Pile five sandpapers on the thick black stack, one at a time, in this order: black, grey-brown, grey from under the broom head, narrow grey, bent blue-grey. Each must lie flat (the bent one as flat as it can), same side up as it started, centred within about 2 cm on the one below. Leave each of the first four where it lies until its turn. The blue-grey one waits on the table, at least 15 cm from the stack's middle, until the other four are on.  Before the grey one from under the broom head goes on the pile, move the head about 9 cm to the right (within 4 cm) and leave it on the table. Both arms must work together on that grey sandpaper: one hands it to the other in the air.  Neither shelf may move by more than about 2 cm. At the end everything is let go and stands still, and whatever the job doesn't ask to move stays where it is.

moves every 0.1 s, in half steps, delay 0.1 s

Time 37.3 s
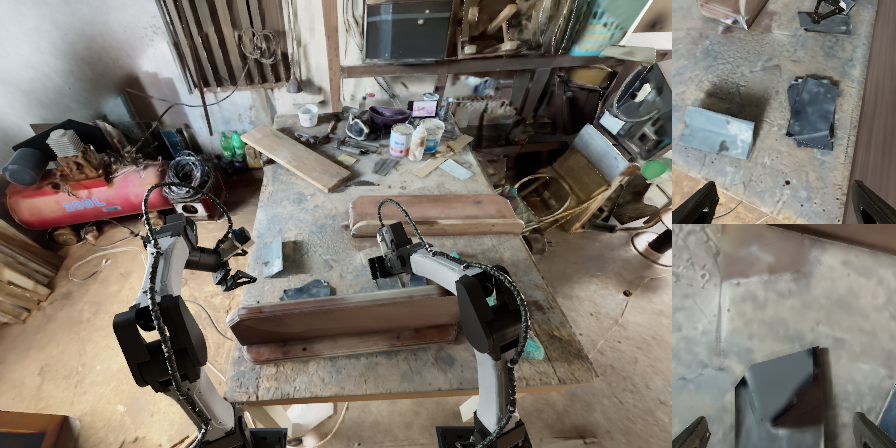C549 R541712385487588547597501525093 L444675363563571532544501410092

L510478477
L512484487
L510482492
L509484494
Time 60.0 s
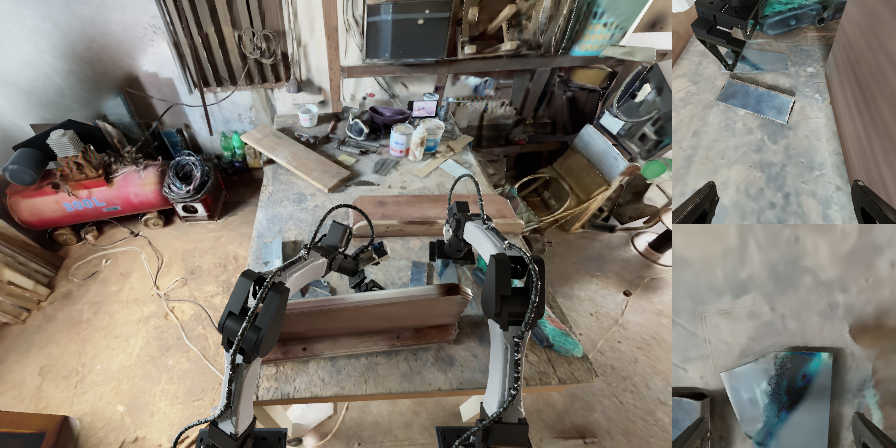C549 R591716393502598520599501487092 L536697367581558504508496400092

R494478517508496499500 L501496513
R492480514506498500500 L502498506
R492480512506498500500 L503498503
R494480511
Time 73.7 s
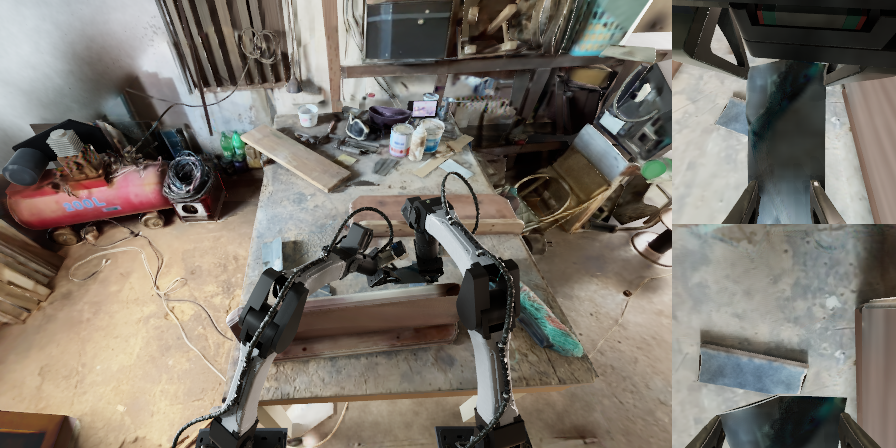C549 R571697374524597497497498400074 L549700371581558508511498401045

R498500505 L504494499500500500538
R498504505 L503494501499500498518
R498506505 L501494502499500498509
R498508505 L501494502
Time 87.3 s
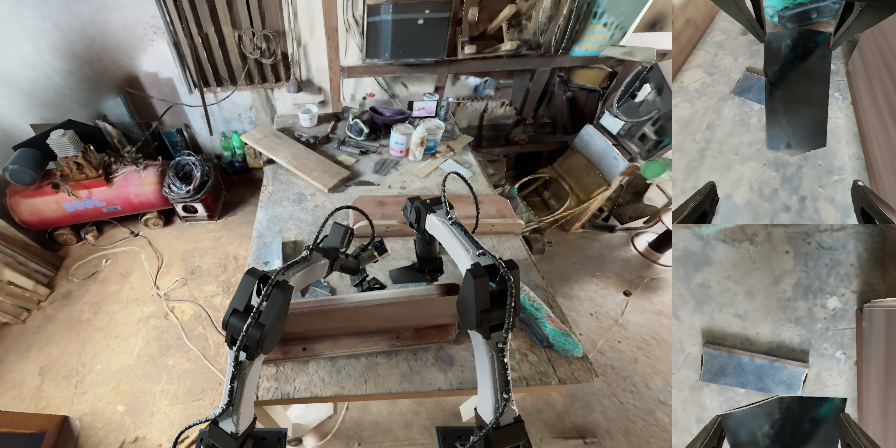C549 R571697375525597498497499400074 L536700371580559510515497401092

L500474485502506495500
L501472487505506496500
L502472488505506496500
L502476493503504497500
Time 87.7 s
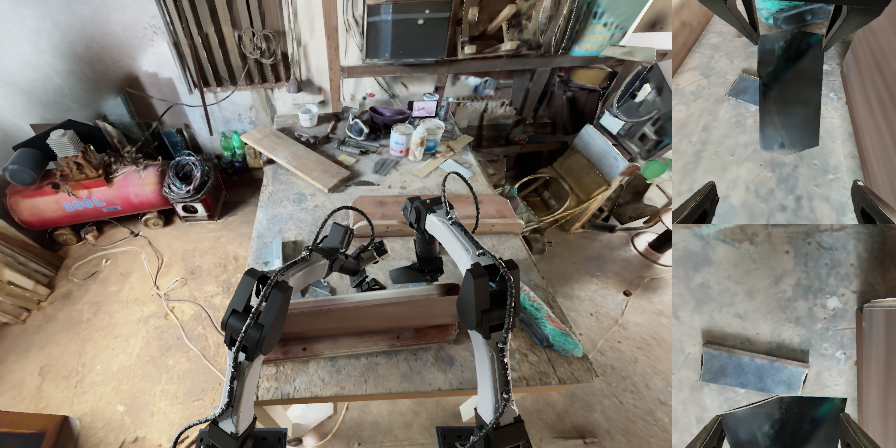C549 R571697375525597498497499400074 L536699370581559509513497401092

L502488495
hold
L500504500
L500504500
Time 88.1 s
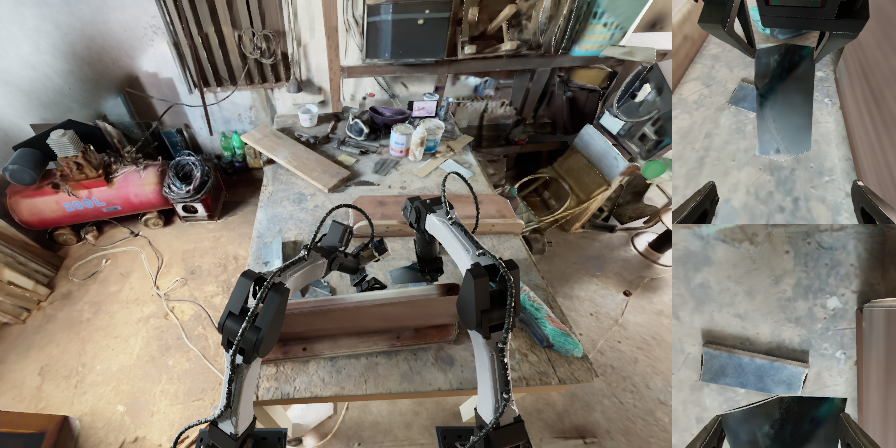C549 R571697375525597498497499400074 L536696369582557509512498401092

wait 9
L519516505500502500500
L536530509
L553540514500504500500
L561550519
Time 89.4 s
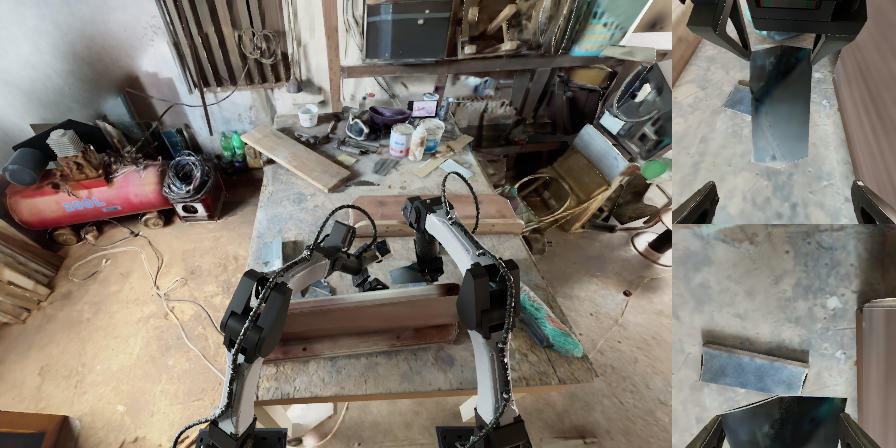C549 R571697375524597498497499400074 L539697369582557507510498401092

L557540520
L552524523503498501500
L532510522
L515506522504494500500
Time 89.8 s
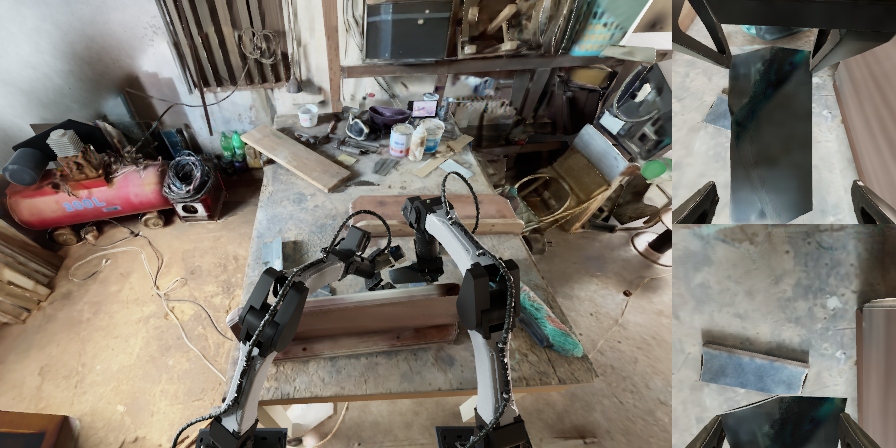C549 R571697375524597498497499400074 L549702369582557503506497400092

L501512519501494502500
L498516518501494502500
L498516518501494502500
L498516518
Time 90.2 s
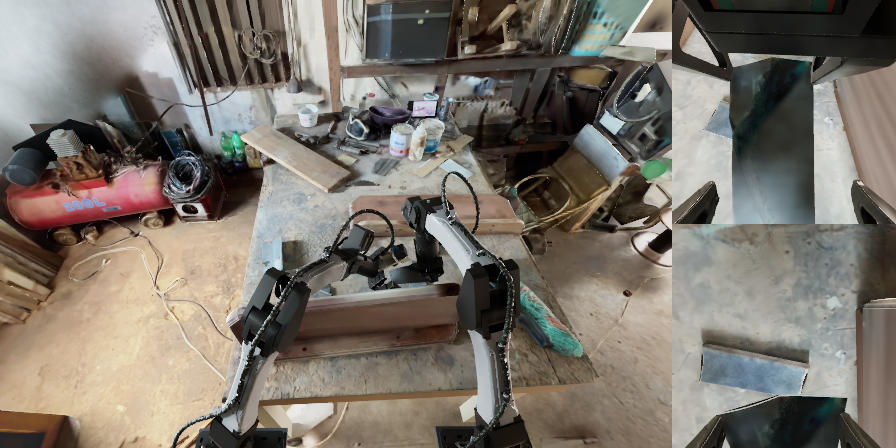C549 R571697375524597498497499400074 L550702369582557504506498400092

L500514515
L500508511
L501502508
L500496506
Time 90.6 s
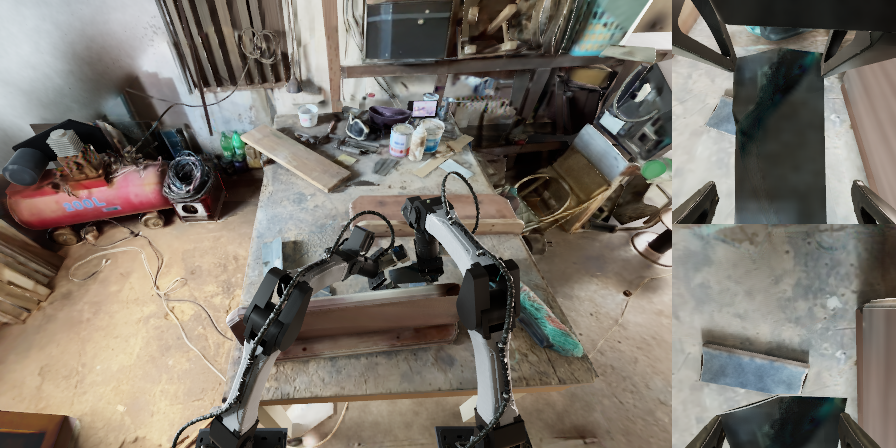C549 R571697375524597498497499400074 L550704370581558505508498400092

L501496504
hold
hold
hold
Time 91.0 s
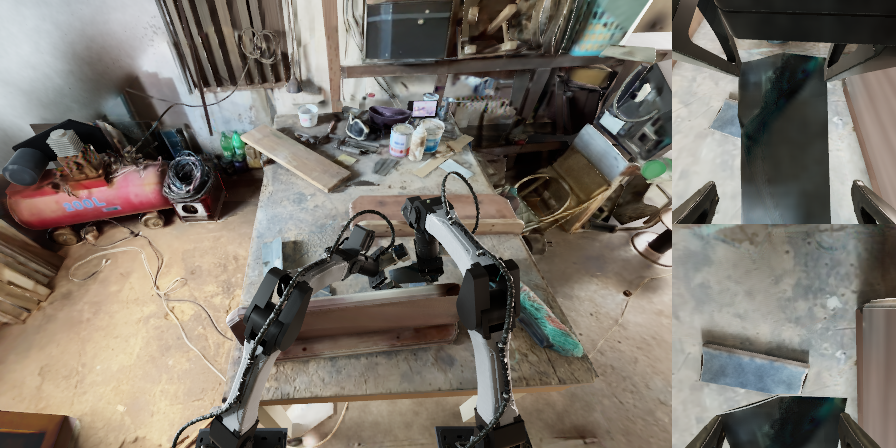C549 R571697375524597498497499400074 L550703371582557506508499400092

hold
L497502499500500500460
L497502499500500500460
L497502499500500500462
L497502499500500500481
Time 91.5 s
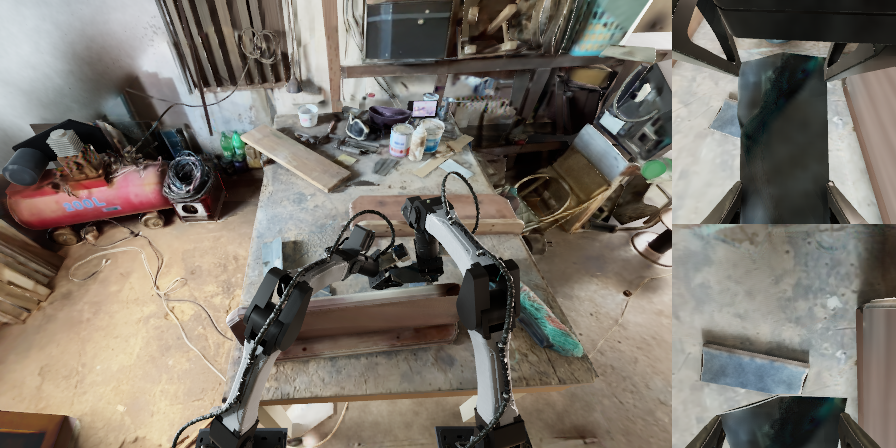C549 R571697375524597498497499400074 L550703371582557506508498400054

L497502499500500500482
L497502499500500500482
L499502498500500500482
hold
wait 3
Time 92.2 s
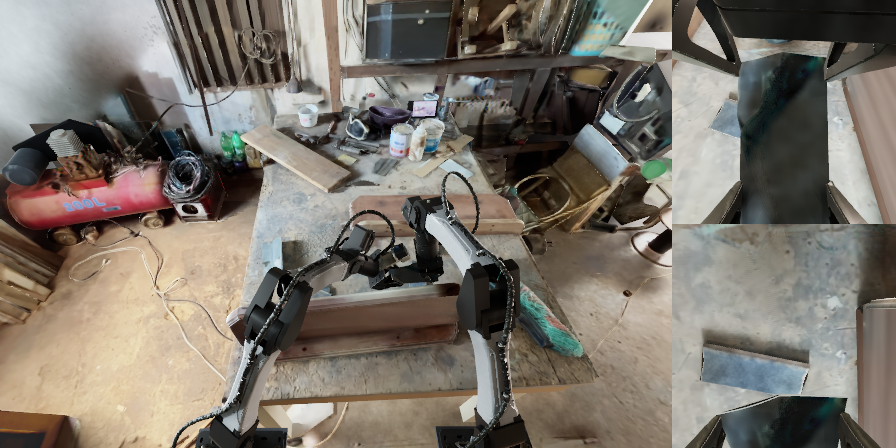C549 R571697375524597498497499400074 L550703371582557506508499400054

hold
hold
R500500500500500500520
R500500500500500500520
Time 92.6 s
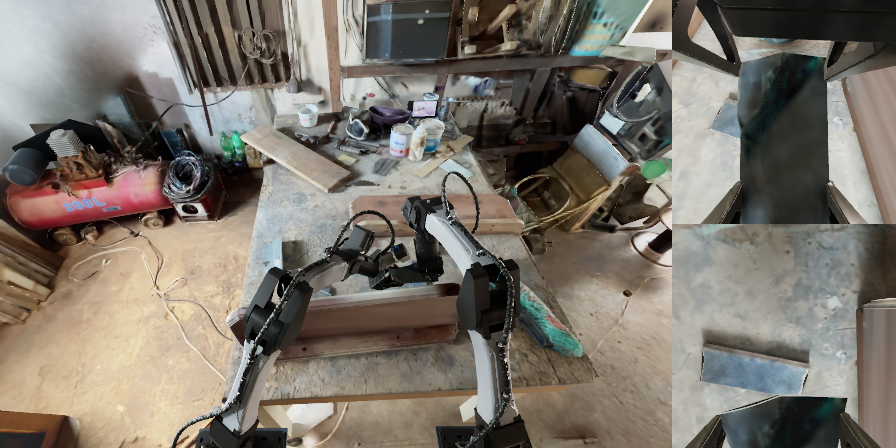C549 R571697375524597498497499400076 L550703371582557506509499400054

R500500500500500500516
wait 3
R521496498
R542494498
R564490499 L464496495499500503490
